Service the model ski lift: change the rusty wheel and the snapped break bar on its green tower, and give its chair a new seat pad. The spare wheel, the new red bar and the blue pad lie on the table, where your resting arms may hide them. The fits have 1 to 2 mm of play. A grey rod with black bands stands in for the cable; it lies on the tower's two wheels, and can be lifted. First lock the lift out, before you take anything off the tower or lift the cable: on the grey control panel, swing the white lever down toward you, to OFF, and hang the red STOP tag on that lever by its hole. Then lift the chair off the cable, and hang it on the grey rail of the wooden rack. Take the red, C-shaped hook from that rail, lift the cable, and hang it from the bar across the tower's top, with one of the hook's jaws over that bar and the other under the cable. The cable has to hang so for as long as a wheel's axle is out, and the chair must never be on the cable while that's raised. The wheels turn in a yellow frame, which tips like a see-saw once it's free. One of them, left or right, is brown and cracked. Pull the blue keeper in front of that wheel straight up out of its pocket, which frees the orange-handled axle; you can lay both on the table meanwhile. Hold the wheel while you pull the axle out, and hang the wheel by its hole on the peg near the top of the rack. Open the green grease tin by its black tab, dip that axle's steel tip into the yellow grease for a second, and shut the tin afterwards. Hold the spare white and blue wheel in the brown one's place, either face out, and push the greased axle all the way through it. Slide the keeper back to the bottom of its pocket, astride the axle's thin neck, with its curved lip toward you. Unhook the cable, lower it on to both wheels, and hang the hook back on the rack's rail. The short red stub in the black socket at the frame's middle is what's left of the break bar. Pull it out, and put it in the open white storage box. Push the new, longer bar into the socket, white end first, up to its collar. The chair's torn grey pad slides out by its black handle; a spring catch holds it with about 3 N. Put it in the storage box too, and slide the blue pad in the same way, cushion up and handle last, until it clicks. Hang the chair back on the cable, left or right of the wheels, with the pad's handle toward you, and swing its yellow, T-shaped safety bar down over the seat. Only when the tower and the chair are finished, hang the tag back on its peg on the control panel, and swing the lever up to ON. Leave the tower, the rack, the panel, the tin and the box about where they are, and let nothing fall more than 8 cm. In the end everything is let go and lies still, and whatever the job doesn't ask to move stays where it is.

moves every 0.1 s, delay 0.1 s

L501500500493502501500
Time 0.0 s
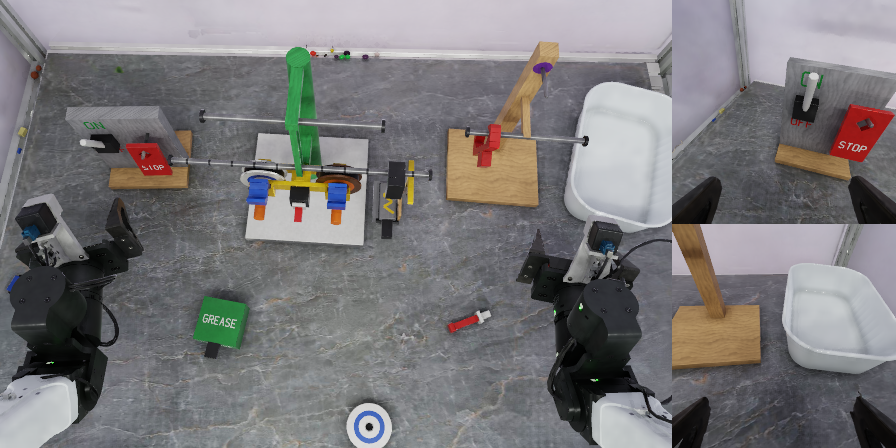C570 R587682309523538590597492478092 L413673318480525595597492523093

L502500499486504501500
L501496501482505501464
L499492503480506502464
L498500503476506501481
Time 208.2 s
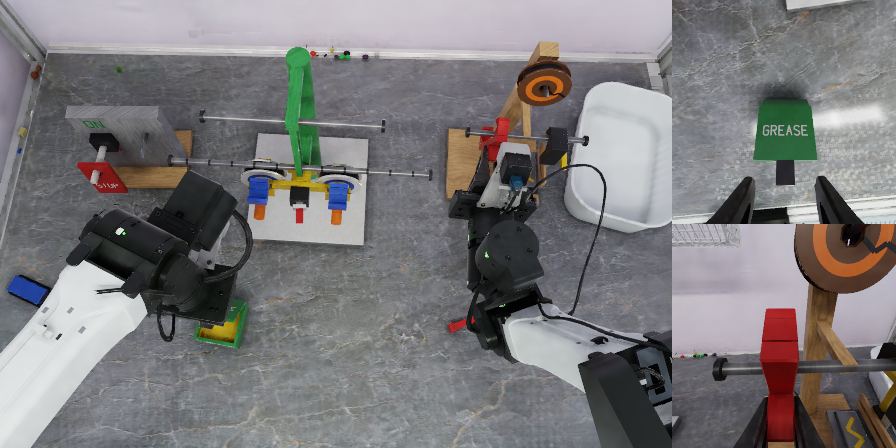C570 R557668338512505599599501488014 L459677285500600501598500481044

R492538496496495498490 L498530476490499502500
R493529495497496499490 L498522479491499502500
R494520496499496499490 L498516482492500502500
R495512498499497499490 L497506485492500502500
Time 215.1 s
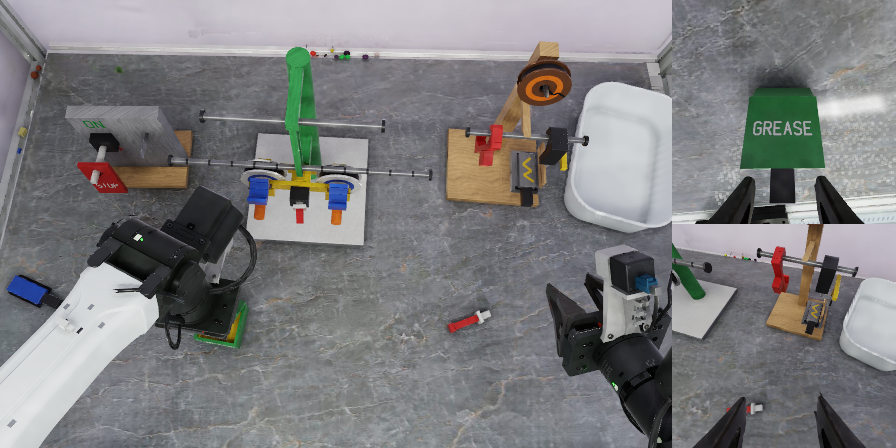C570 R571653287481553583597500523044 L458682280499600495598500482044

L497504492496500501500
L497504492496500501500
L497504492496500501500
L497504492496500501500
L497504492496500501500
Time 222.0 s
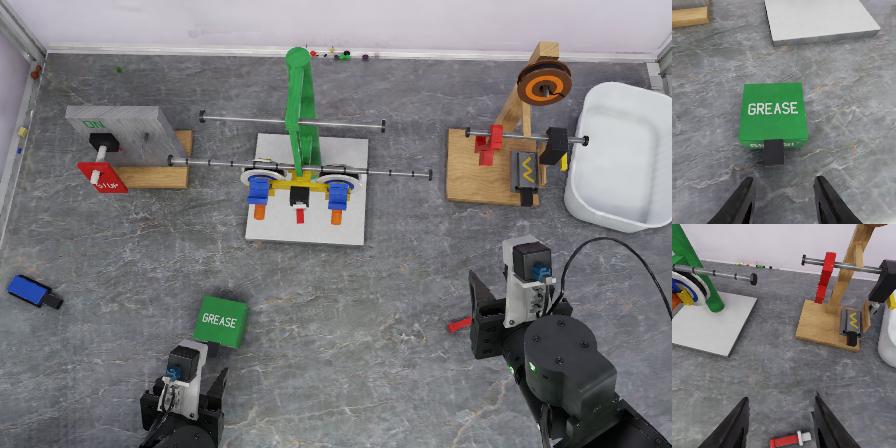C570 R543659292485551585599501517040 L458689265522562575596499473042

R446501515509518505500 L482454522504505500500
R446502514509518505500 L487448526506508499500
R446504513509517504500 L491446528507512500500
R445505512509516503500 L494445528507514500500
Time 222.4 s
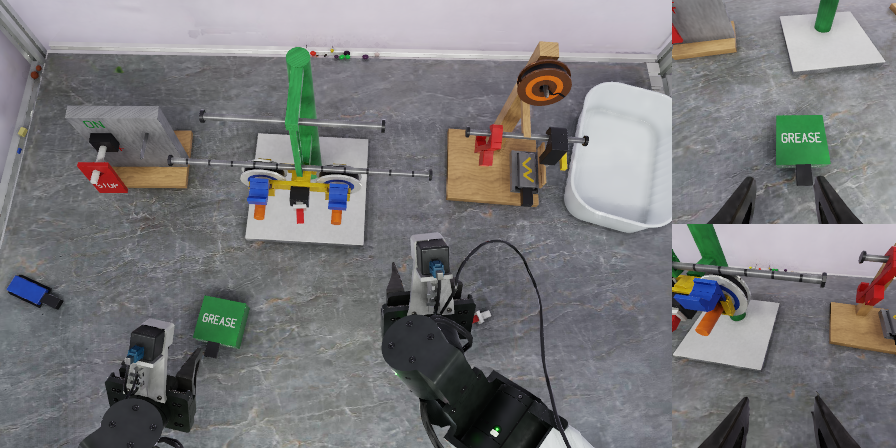C570 R520663296492547588600501508040 L448677274518559579598499478042

R448509510508515500500 L489442532507513500500
R449512509507515498500 L486439535508512500500
R445512509506512499500 L484440534508510499500
R441513509506509499500 L485443531507509499500
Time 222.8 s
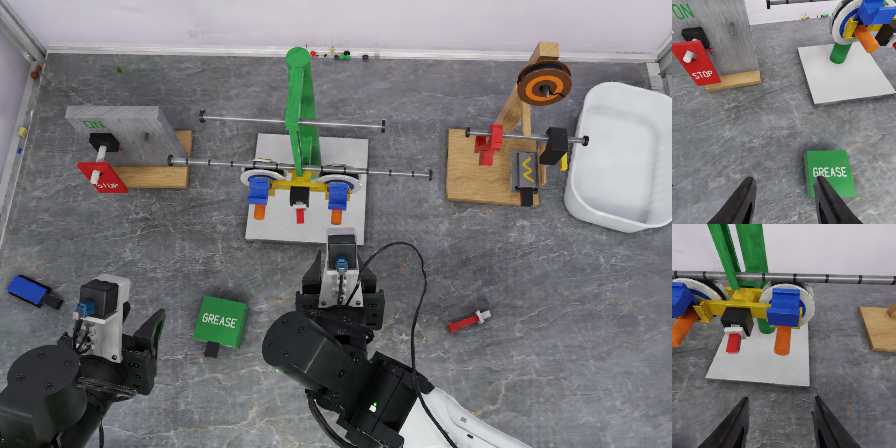C570 R497666300498542591600503500040 L438663285517558580598501479042

R465515517504507498500 L494452524507510499500
R489517525503506496500 L499460518506509499500
R509518527501506495500 L506472509506508499500
R514515531502505495500 L507479505505506499500
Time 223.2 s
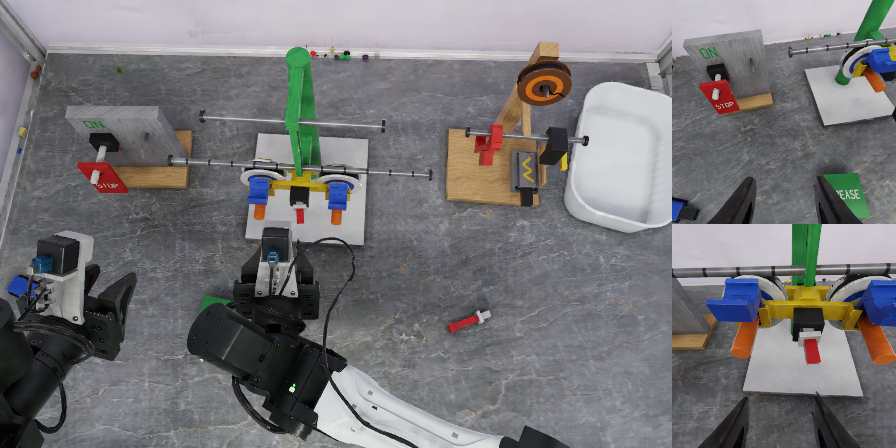C570 R485671306500539592600505498040 L435656292520557580597500475042

R512515528501504495500 L506486500505504499500
R508517522500502495500 L504490498504503500500
R504514514500501495500 L504490498504503500500
R503511507500501496500 L503492499503502499500
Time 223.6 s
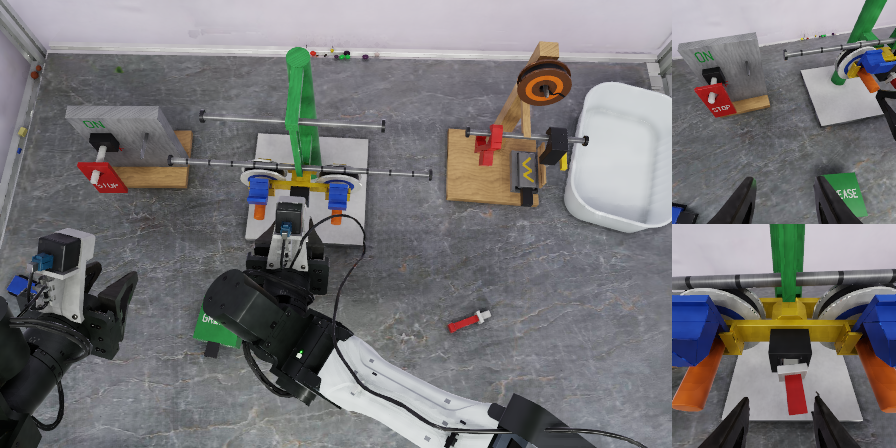C570 R488673314504539592600504494040 L435655291521556580596501473042

R504498501501501497500 L503493499502502499500
R505485498501501499500 L503493500502502499500
R506486498 L503493500503502499500
R506487498 L503492501503502499500
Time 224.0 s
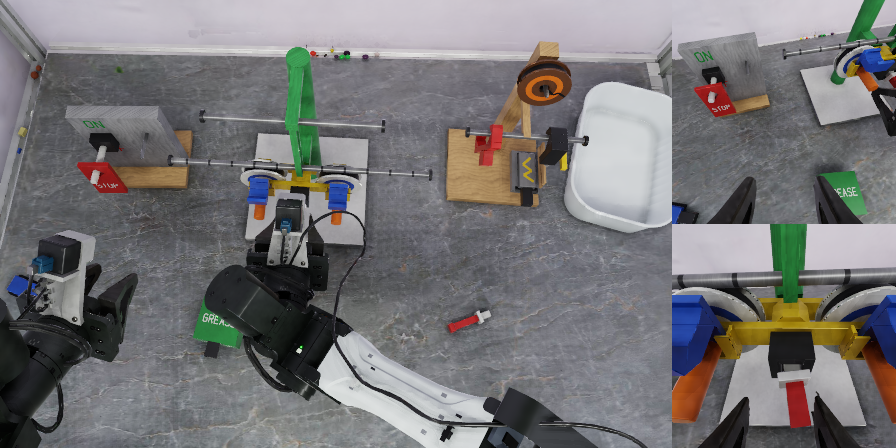C570 R488673314503538592600504495040 L436655291522557580596501473042

R507488498 L503492501503502499500
R506490498 L503491501503502499500
R506490498 L503491501503502499500
R506490498 L503491501503502499500
R507490499 L503491501503502499500
R507490499 L503491501503502499500
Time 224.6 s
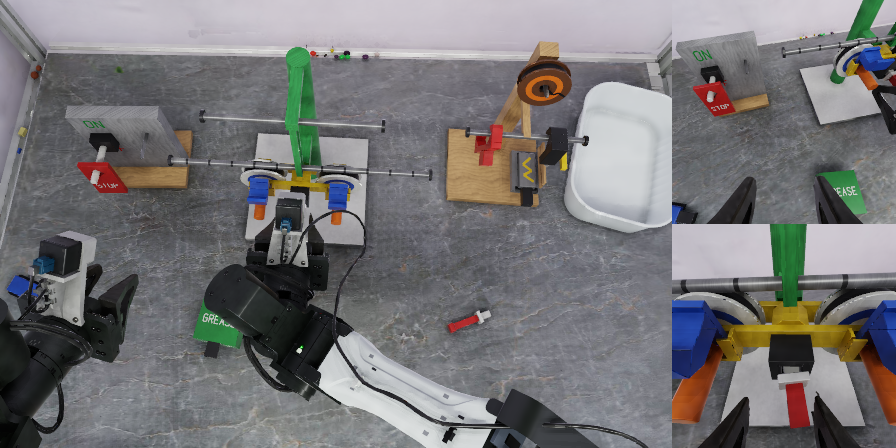C570 R488673314503538592600504495040 L436655291522557579596501473042

R506490498 L502491501503501499500
R506490498 L501491502503501500500
R506490498 L500492502
R506490499 L500493502
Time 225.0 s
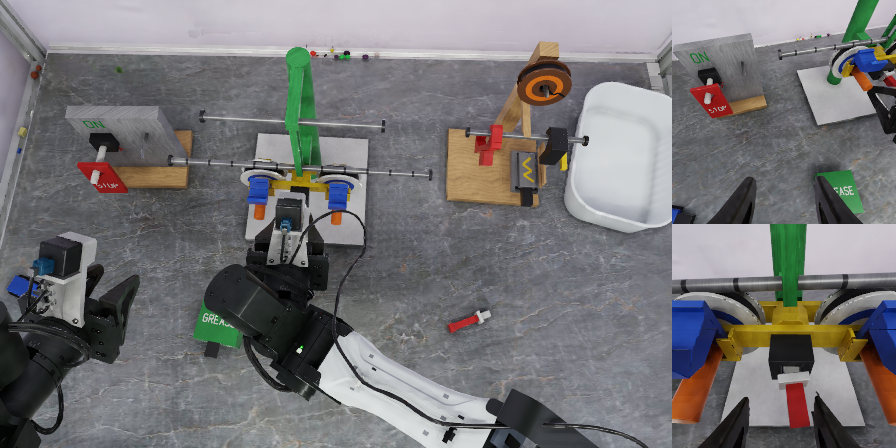C570 R488673314503538592600504495040 L436655291523556579596500471042

R506490498 L500493502
R506490498 L500493502
R506490498 L500493502
R507490499 L500493502
R507490499 L500493502
R506491499 L500493502
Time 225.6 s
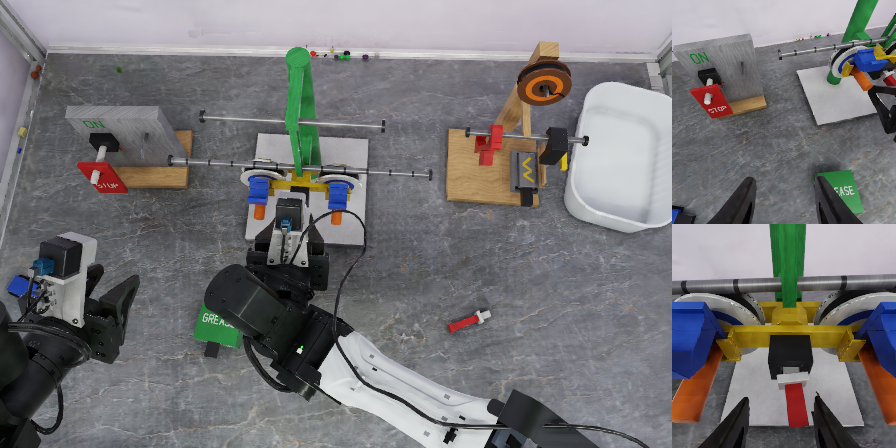C570 R488672314503538592600505495040 L436655291524556579596500471042

R505494498 L500493502
R505496499 L500494502
R505496499 L500497501
R504496499
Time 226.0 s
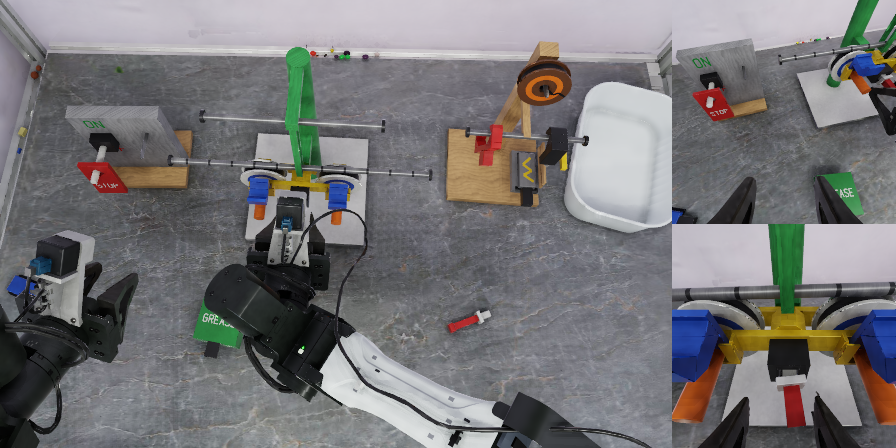C570 R488671314503538592600504495040 L436653291524555580596501471042

R504496499
R504496499
R504496500
R506498498
R507500497
R507500497
R508501498
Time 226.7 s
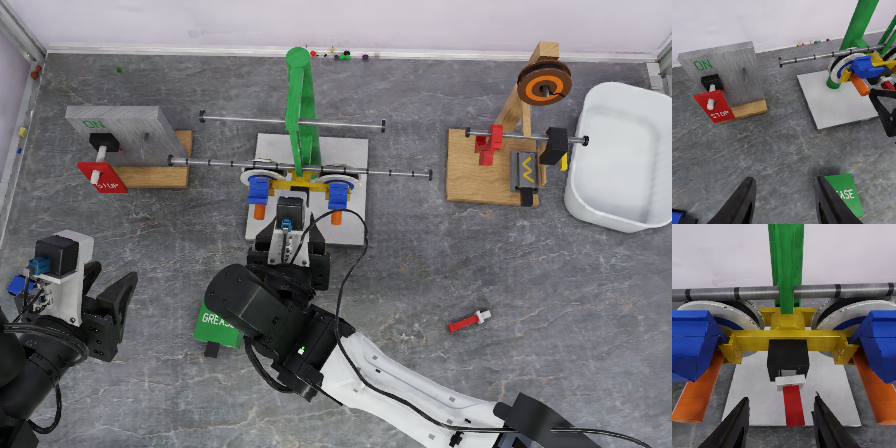C570 R488671314503538592600504495040 L436653291524554581596501471042

R506499499
R504496500
R504496499
R504496500
R504496500
R504496500
R504496499
R504496499
R504496499
R504496500
R504496500
R503496500
R503497499
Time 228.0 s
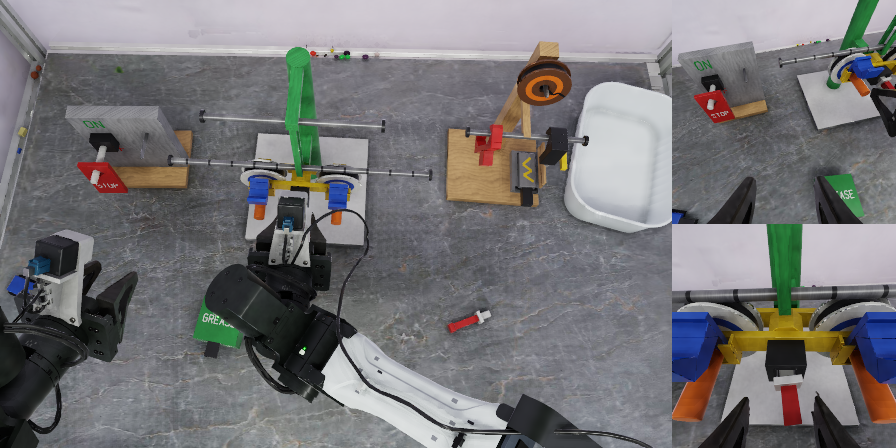C570 R489671314503538592600504495040 L436653291524554581596501471042

R503497499
R503497500
R504497500
R504497500
R503497500
R503497500
R503497500
R503497500
R503497500
R503497500
R503497500
R502498500
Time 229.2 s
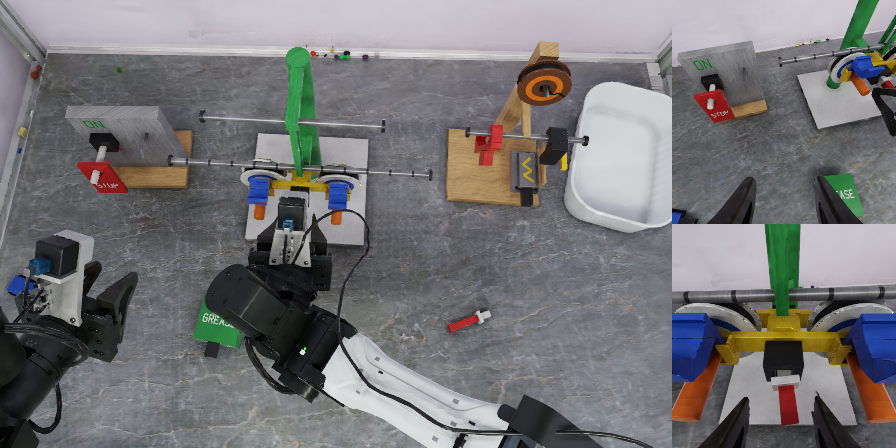C570 R489670313504538592600504494040 L436653291524554581596501471042

hold
hold
hold
hold
R501502500500500499468
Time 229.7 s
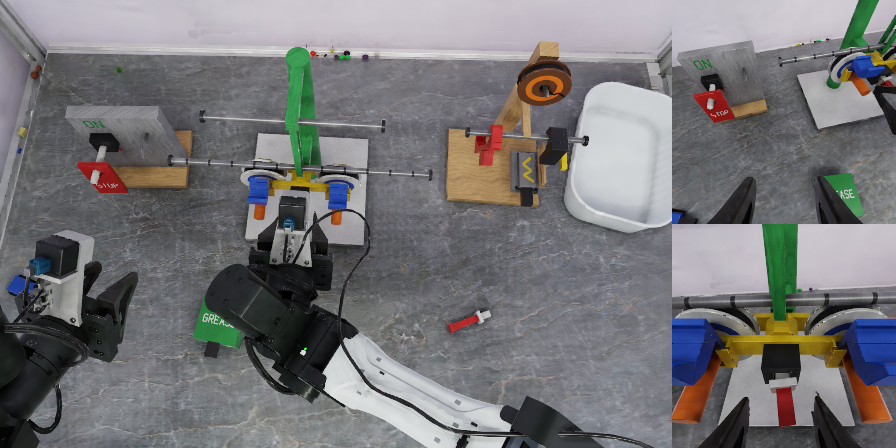C570 R489670314505538593600504494040 L436653291524554581596501471042

R500502500500500500468
R500502500500500500484
hold
hold
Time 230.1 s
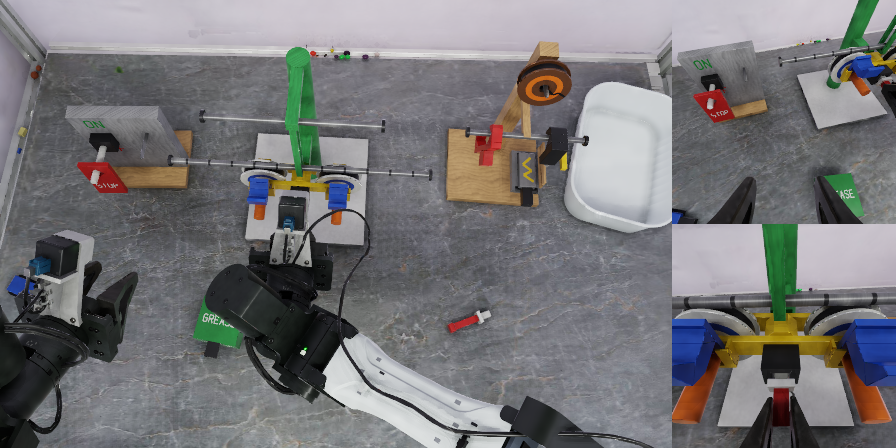C570 R490670313505538593600503493009 L436653291524554581596501471042

hold
R500503497
R499504495
R500506492
R500507491499500499500
R500508489
R500509488
R500509488
R501509487
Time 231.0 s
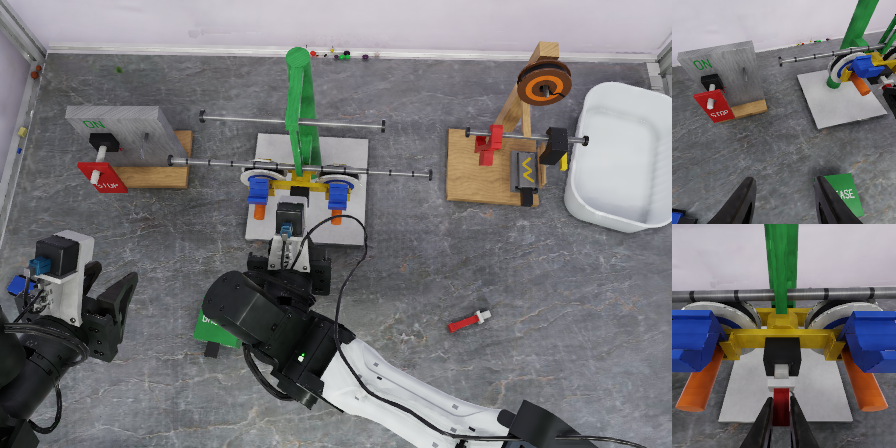C570 R489670311505537593600503493009 L436653291524554581596501471042

R501508487
R501508487
R501505488
R501503488
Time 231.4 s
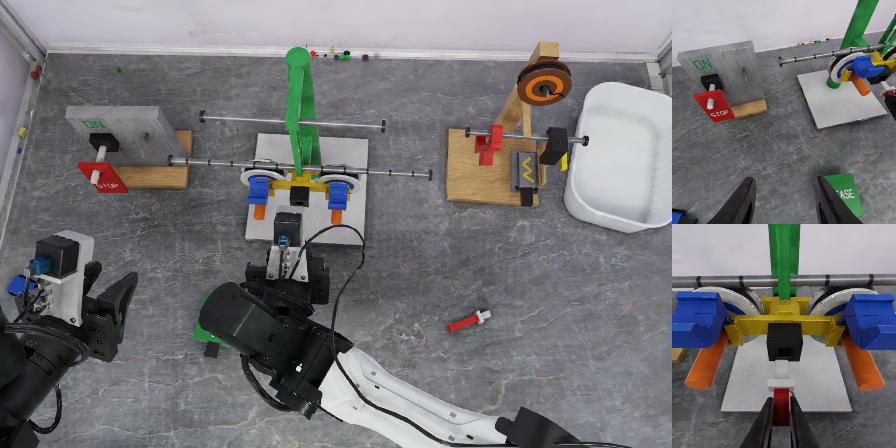C570 R488671309505538593600502494009 L436653291524554581596501471042

R502502490
R501501490500500501500
R500500491500500502500
R499499490500500503500
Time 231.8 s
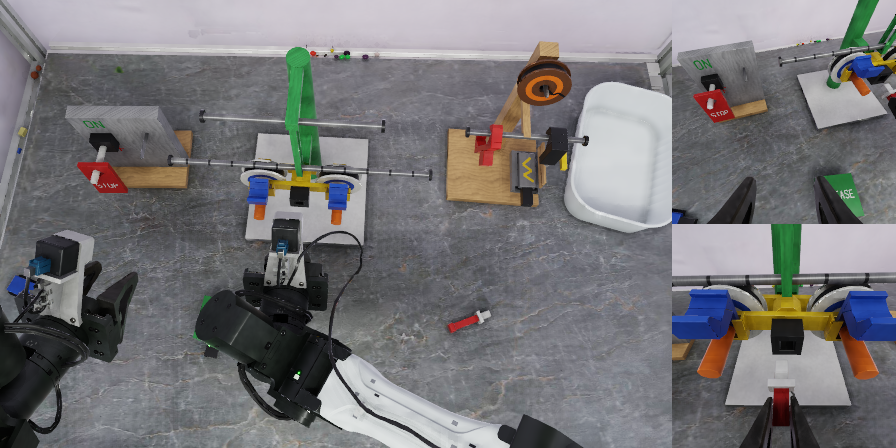C570 R488670307504537593600503494009 L436653291524554581596501471042

R499500492
R501502494
R504504498500501500500
R507505501500501498500
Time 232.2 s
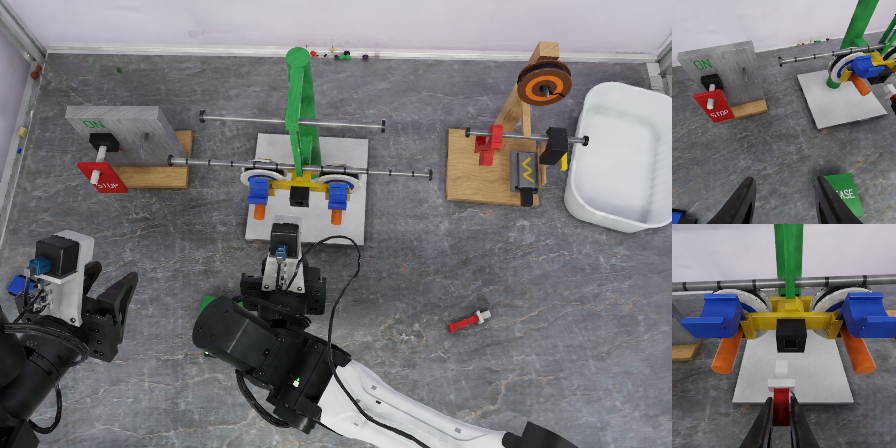C570 R487669306503537593600505495009 L436653291524554581596501471042

R508505503
R507505504499502498500
R505503503
R505502502
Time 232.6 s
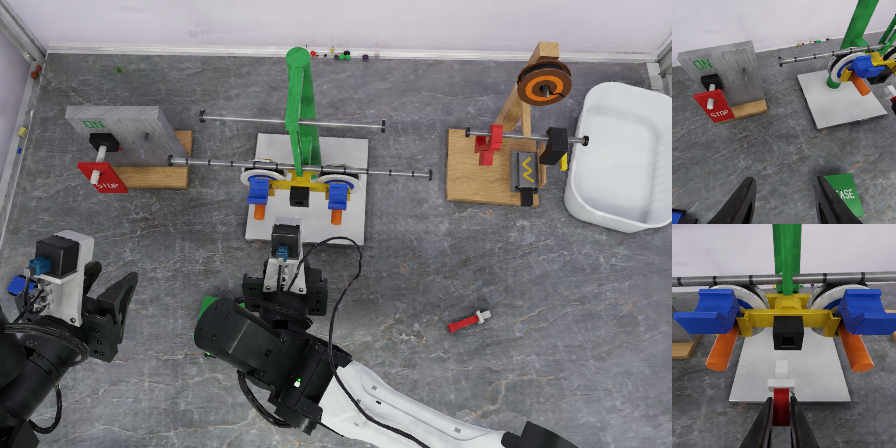C570 R488669305504537593600503495009 L436653291524554581596501471042

R504502502
R503501502
R503501502
R503501502
R503501502
R503501502
R502501502
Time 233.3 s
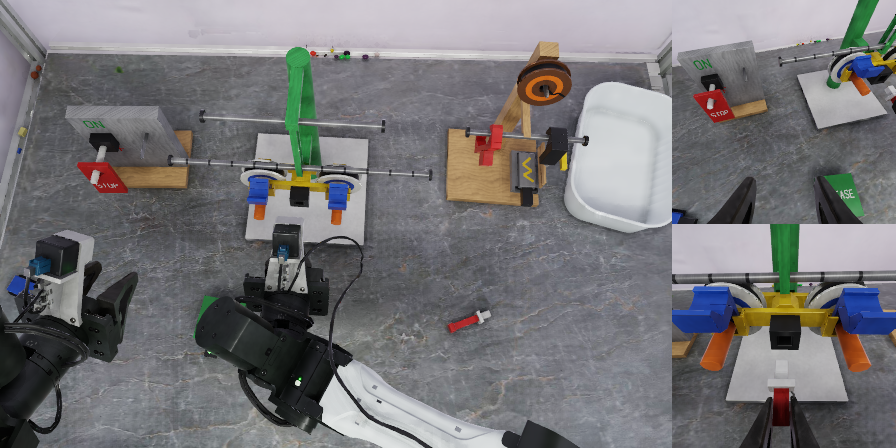C570 R489670306505538593600502494009 L436653291524554581596501471042

hold
hold
hold
hold
R499502487500500502500
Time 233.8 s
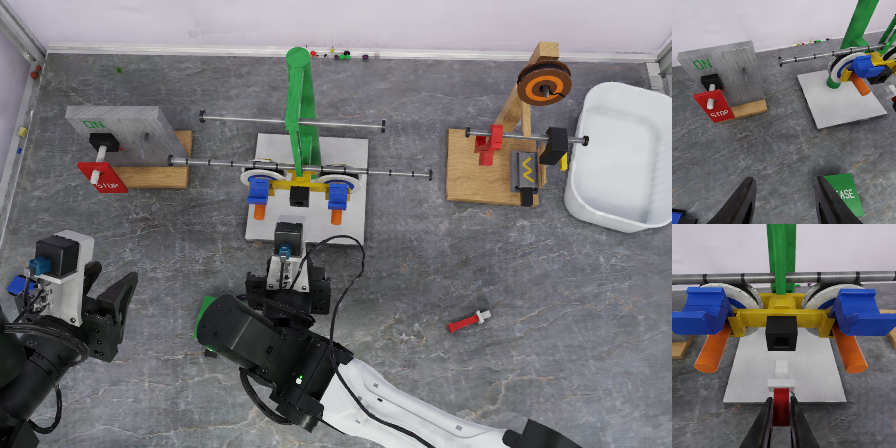C570 R489670306505538593600502494009 L436653291524554581596501471042

R498504473500499503500
R517504467499499503500
R535505465497498503500
R557505476496500502500
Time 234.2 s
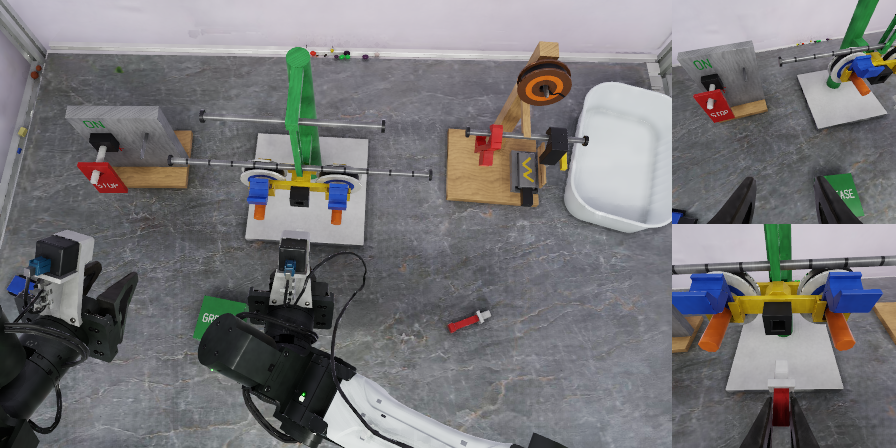C570 R493671297504539592600504494009 L436653291524554581596501471042

R565504485496501501500
R567508491495500501500
R565511493494498500500
R561512495493496499500
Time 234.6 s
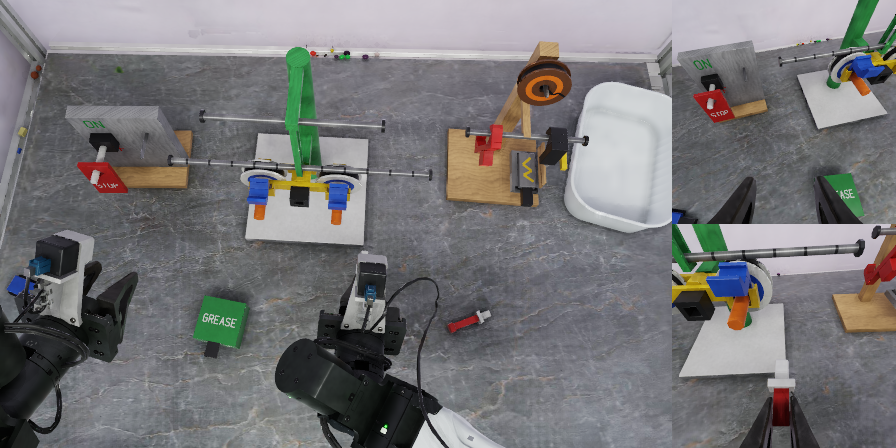C570 R518671293508542591599504489009 L436653291524554581596501471042

R558512497493495499500
R556512501493494499500
R555512504493493499500
R554511509494492499500
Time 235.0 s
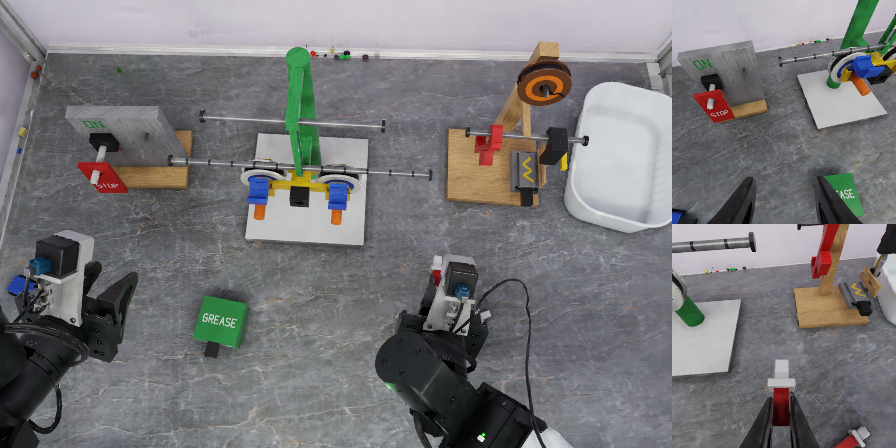C570 R542672292511546588599504485009 L436653291524554581596501471042

R551510513495491499500
R549510520495491499500
R547509524496491499500
R545508533496492499500
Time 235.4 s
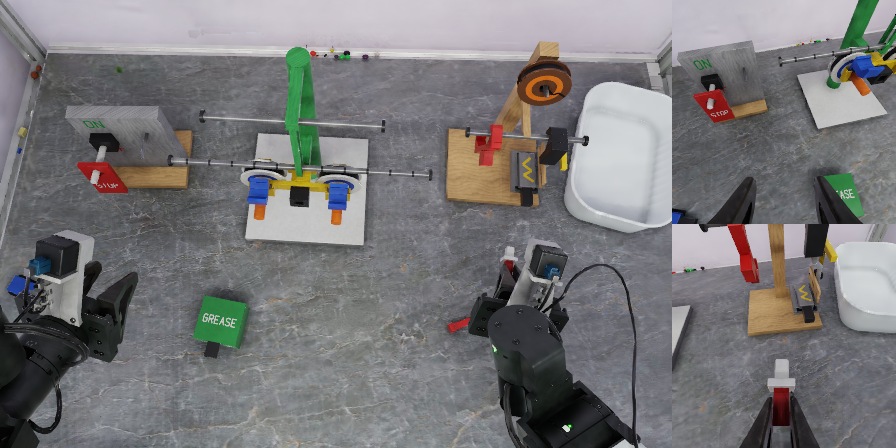C570 R566673298516550585598504479009 L436653291524554581596501471042

R544507539496492499500
R541509545495492499500
R539506551496492500500
R536506553496492501500
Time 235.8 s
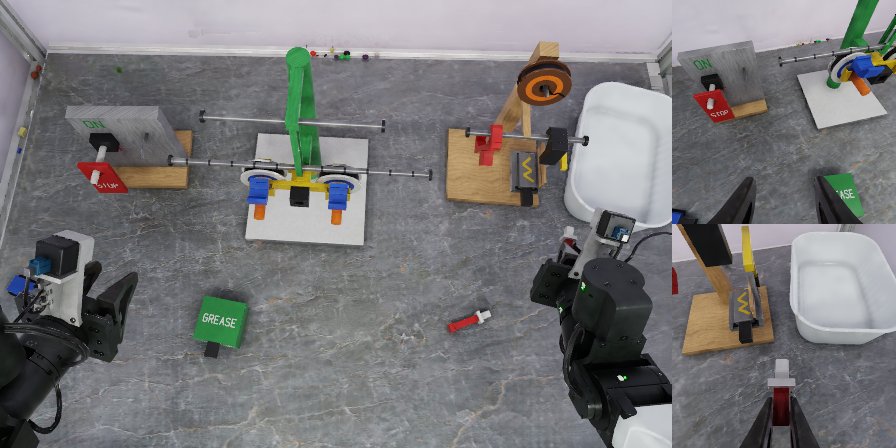C570 R588677308521557579596501473009 L436653291524554581596501471042

R536510552495493501500
R533512554494493502500
R532514555494494502500
R529516556493495502500
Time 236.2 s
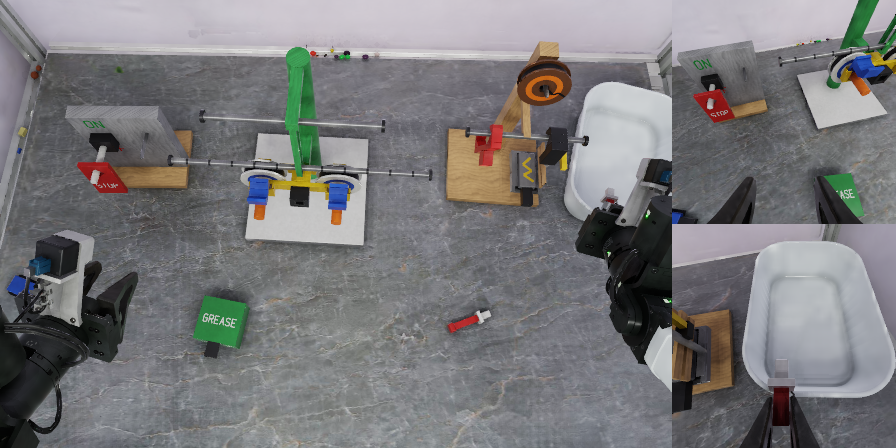C570 R605678325523561576596501470009 L436653291524554581596501471042

R528519556492496502500
R526518559493496502500
R525516563495496502500
R519519559498497501500
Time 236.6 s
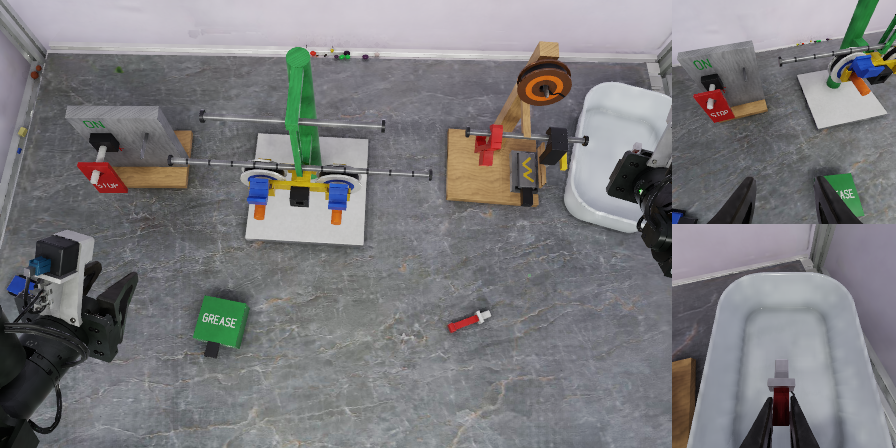C570 R618679345525564573595500468009 L436653291524554581596501471042

R513523553499497501500
R503542532498496501500
R497557517497496502500
R495563509497496502500
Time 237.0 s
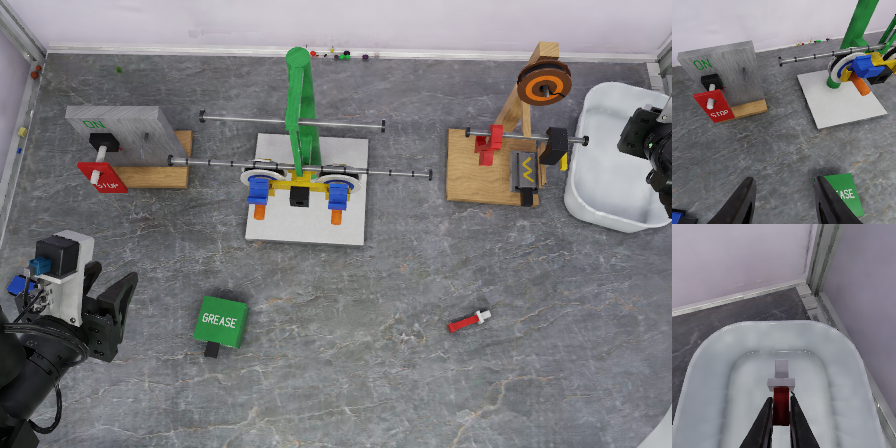C570 R623685358526563573594500467009 L436653291524554581596501471042

R495561510498496501500
R495553511499496501500
R495545512500496501500
R495529511501496501500
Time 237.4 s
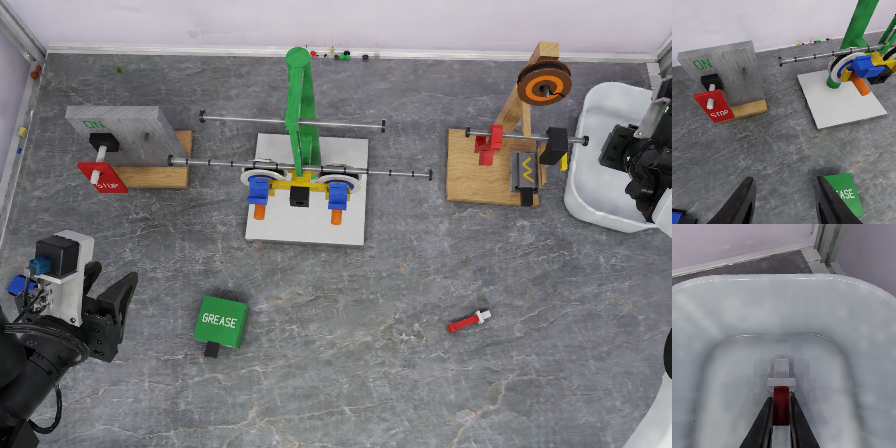C570 R624700358525567570594500467009 L436653291524554581596501471042

R495516511503496501500
R495502505502496500500
R494493501502496500500
R494494501502496500500
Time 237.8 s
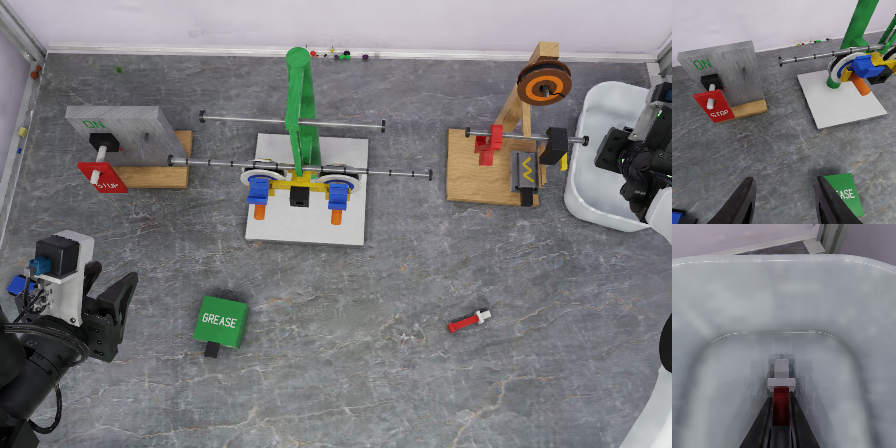C570 R624701360525566571594500467009 L436653291524554581596501471042

R494495501502496500500
R494495501502496500500
R494495501502496500500
R494495501502496500500
R494495501502496500500
R495495502502496500500
R496495503502497500500
R497497502
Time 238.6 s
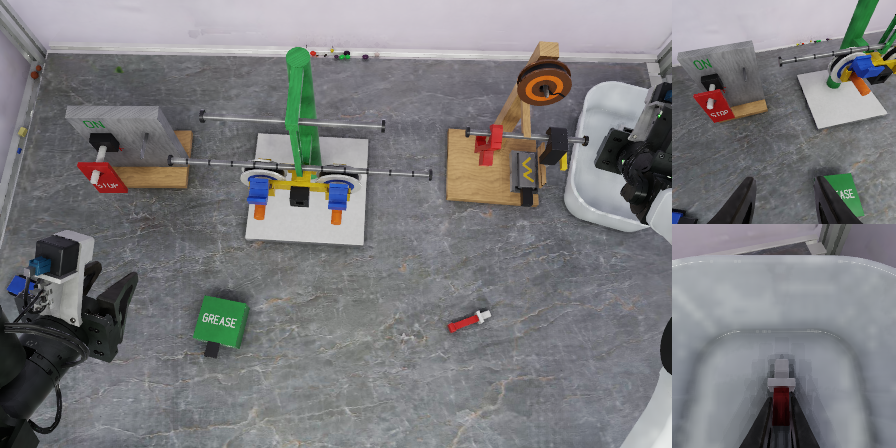C570 R624700360524565572595499469009 L436653291524554581596501471042

R498498502
R498498502
R498498502
R498498502
R498498502
R498498502
R498498501
R499499501
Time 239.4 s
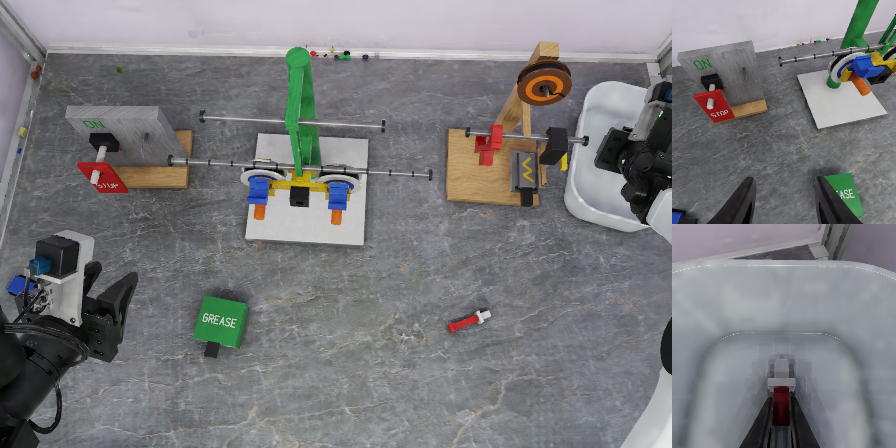C570 R623700360523565572595499470009 L436653291524554581596501471042

hold
hold
hold
hold
R499501500500500500528 L506499505502499499500
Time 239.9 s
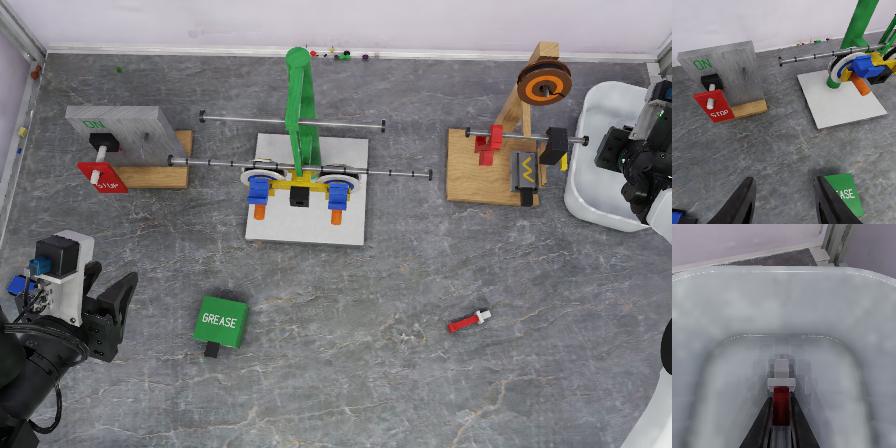C570 R623699360523564573595500470009 L436653291524554581596501471042

R499501500500500500528 L513498509504497499500
R496498492496500501517 L535506508503503500500
R494495483492500502500 L552513506501508500500
R493464485496500501500 L562517504500512500500
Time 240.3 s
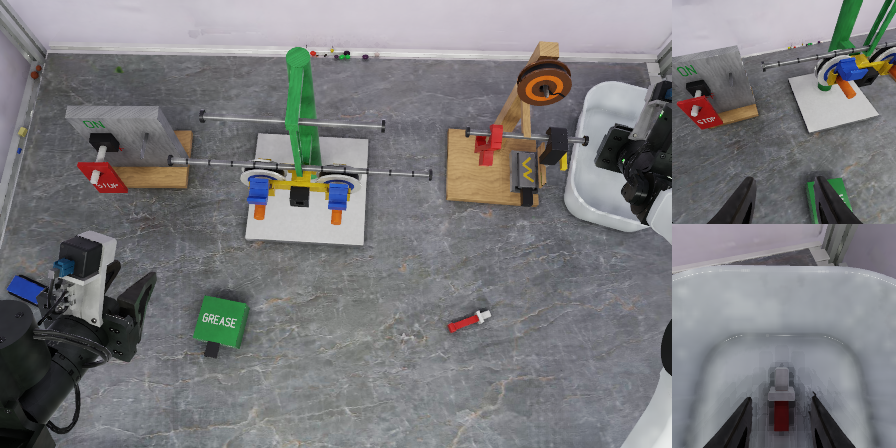C570 R623698359523565572595500470036 L448655291530553579593502463042

R494435491503499500500 L563519504500512500500
R486433483508497499500 L564515505501512500500
R477445472509495499500 L566509505503512499500
R469474452506495500518 L568506506503512499500
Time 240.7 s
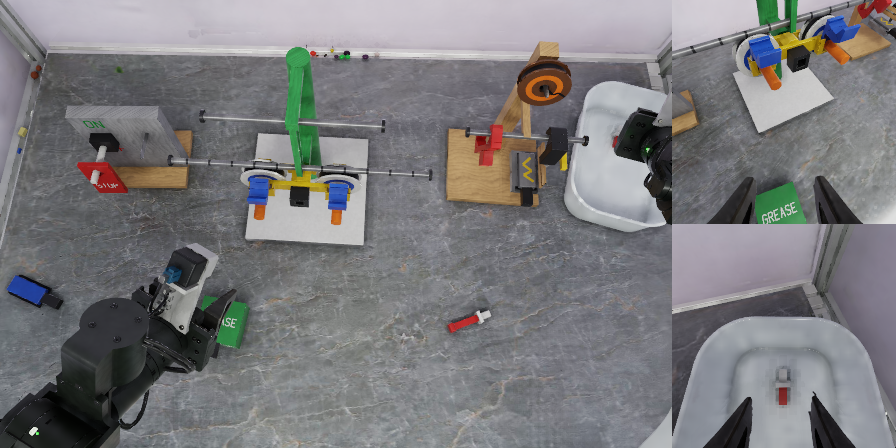C570 R621676353523559578596500471036 L470665288543559568584502445042

R464493445504494500518 L569504506504512498500
R461497442506495501511 L570504506503513498500
R462490446509496500500 L572503506504514497500
R461479453513497499500 L573505505503516498500
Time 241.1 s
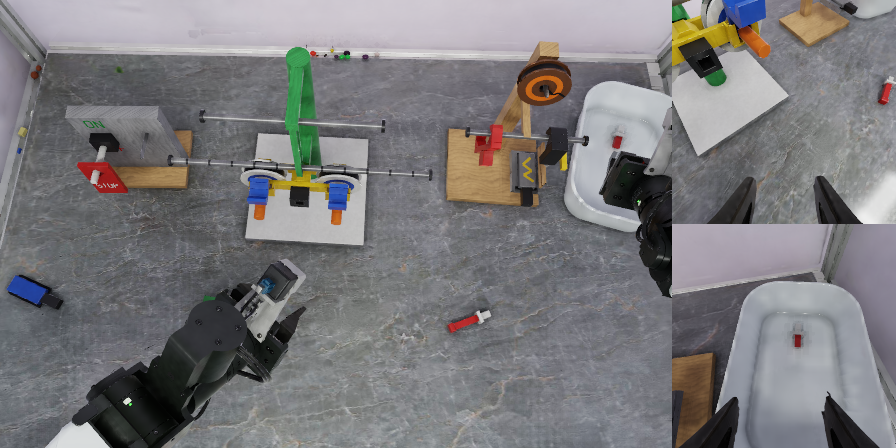C570 R608675332519557580597501477054 L492673286553563557572502431042

R460473458515499499500 L575508502502517499500
R452469470517497499500 L575510500502518499500
R447469478518497499500 L575512498501519499500
R441474502516494499500 L573515497500519499500
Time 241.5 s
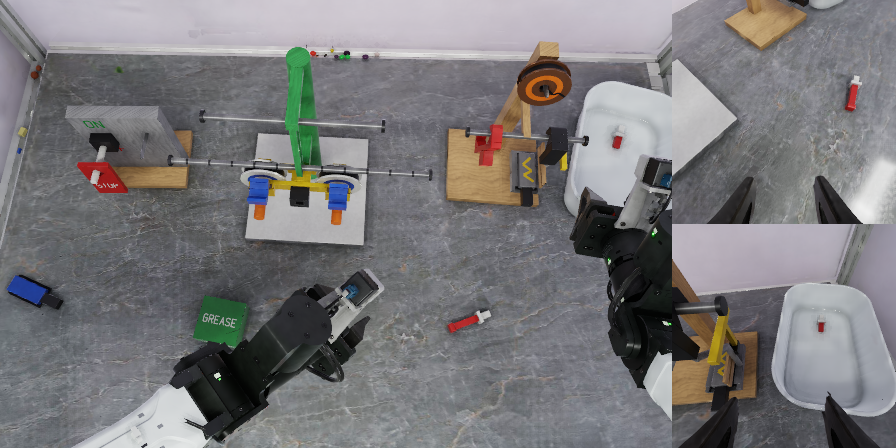C570 R590665319513543590599501485054 L514681284560565546559503420042

R439480520513493500500 L573517496499519500500
R461493532508496501500 L573518494499519501500
R482503537504499501500 L572520493498519502500
R501507537502503500500 L564522494499517501500
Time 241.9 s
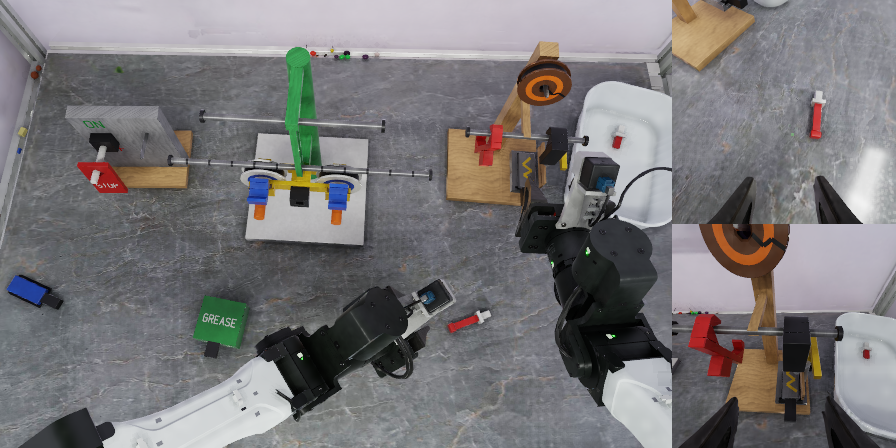C570 R573662326503534594600501496054 L536688283566567534544502410042

R508509536501504500500 L556525496499514500500
R509510533501503500500 L532533493498510502500
R507512530500503500500 L515538491498507503500
R504510521 L505527491498505502500
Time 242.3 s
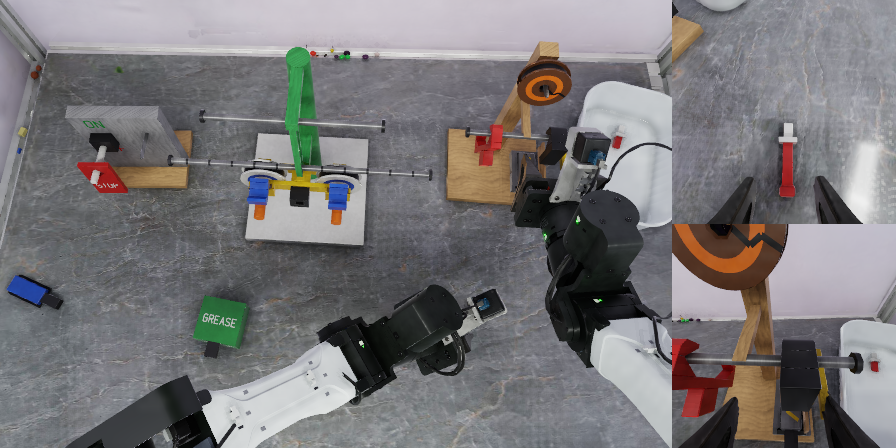C570 R575665334505533594600501494054 L548698281567569526535501406042

R501507514 L504514494500504500500
R504501505500502499500 L501498500501502499500
R506498500501503499500 L498487505501500498500
R506499500501503499500 L497488504
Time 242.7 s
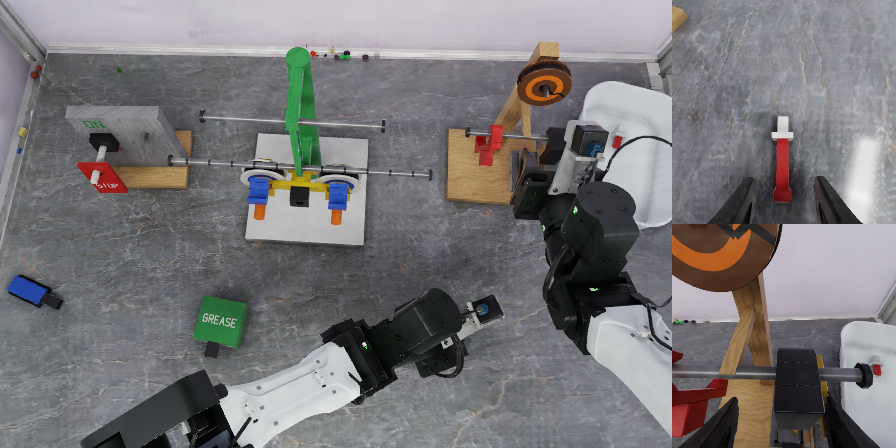C570 R575665336506533594600501494054 L549699281568569525534501406042

R506499500500503499500 L498489502
R506501500500503499500 L498490502
R505504501 L498491502
R505505501 L498492502
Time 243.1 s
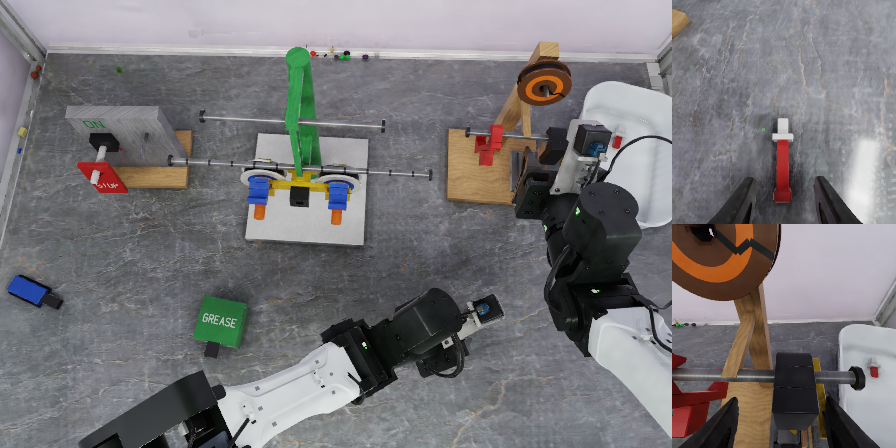C570 R575664335506532595600501493054 L549699281568569526534501406042

R505505501 L498492501
R505505501 L498492502
R505505501 L498492502
R504505501 L498492502
R503505501 L498492501
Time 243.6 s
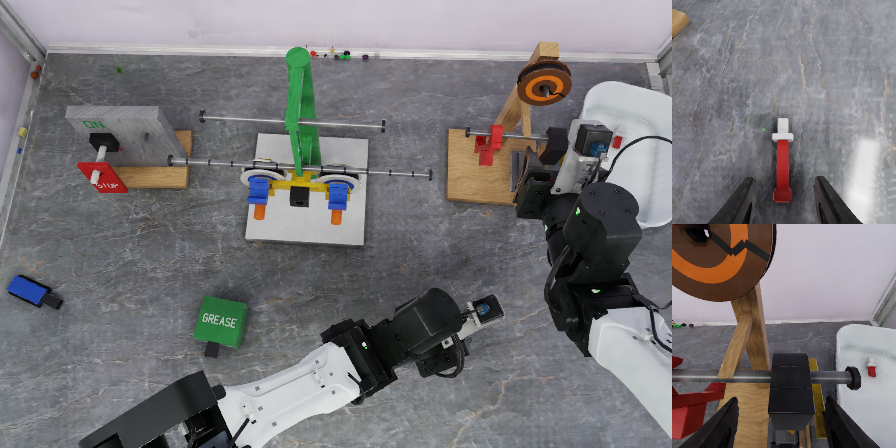C570 R576664335508532594600500492054 L549699281568569526534501406042

R501505501 L498492502
R501505500 L498493501
R500505500 L498495501
R500505500 L498495501
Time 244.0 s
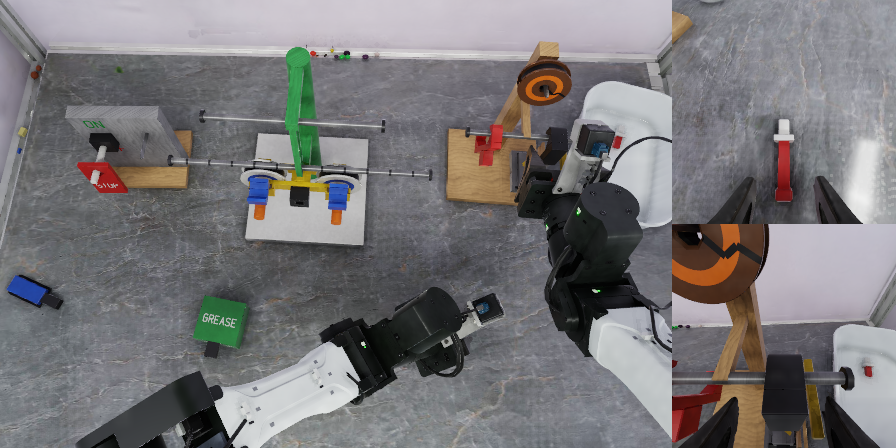C570 R577664335509532594600500491054 L548698281568569526534501406042

R500505500 L499495501
R499505500 L499495501
R499505500 L499495501
R499505500 L499495501
R499505500 L499495501
R499505500 L499495501
R499505500 L500496500
R499505500 L500498500
R499505500
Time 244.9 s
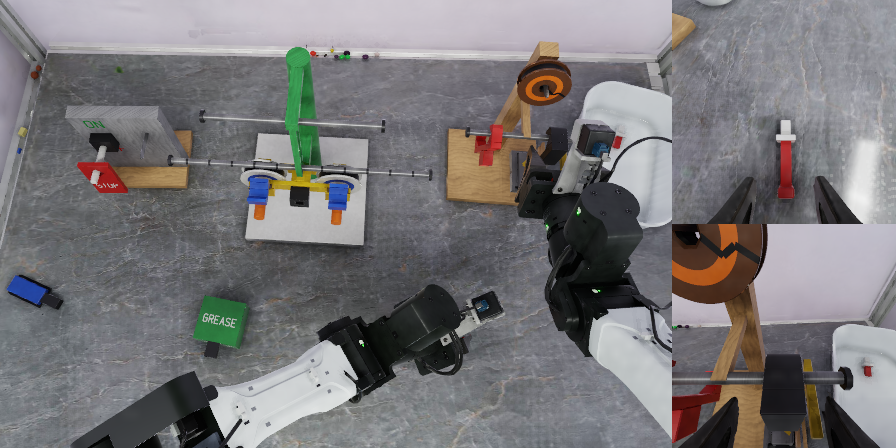C570 R577664335509532594600500491054 L548696281569568526534501406042

R499504500
R499502500
hold
hold
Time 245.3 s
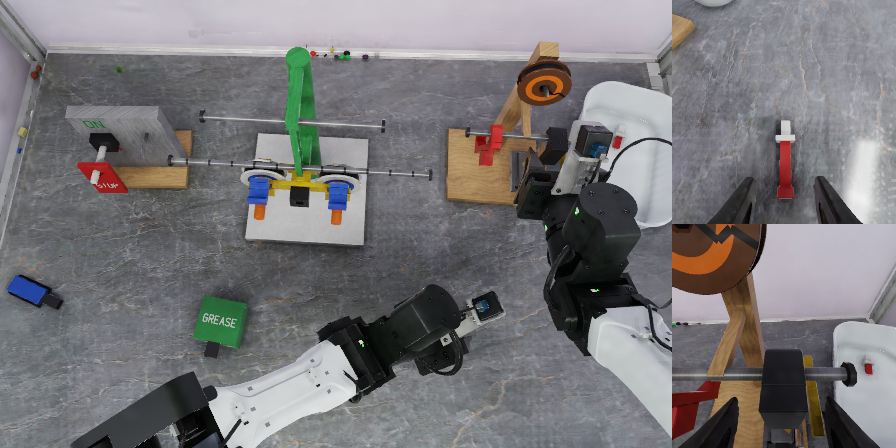C570 R577665335509533594600500491054 L548696281569568525534501406042

hold
L502513500
L503526500500498500500
L504531498
L504537495498497501500
L502537493498498503500
L502533493498498503500
